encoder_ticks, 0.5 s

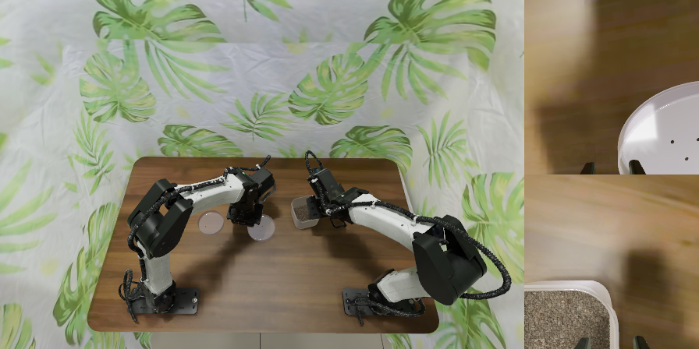R joints 34 82 45 -27 10 18, 282 -154 66, 45 10 -89, 24 -97 2, 25. L joints -44 109 71 -54 0 -34, 236 78 28, -2 2 -100, -18 -98 -1, 20. Camera -143 8 919, 54 2 -84, 1 -100 -2
2435,2987,2560,1743,2162,2249,25,1543,3286,2861,1432,2050,1661,20

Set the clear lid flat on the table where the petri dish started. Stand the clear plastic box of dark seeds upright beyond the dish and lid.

2425,2994,2547,1787,2147,2231,19,1542,3304,2855,1462,2048,1654,19
